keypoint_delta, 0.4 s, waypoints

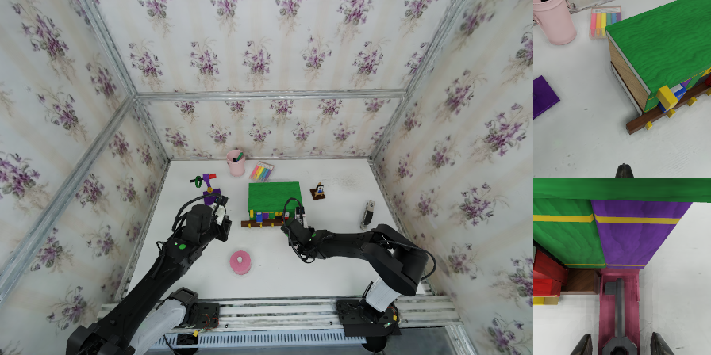R 136 852 417, 1 75 66, 100 -4 3, 45. L -143 706 394, 33 59 74, 91 0 -41, 0. Camera 884, 0 77 64, 100 0 0

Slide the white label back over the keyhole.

R508448483491461534500463534 L500500500500501500500501500
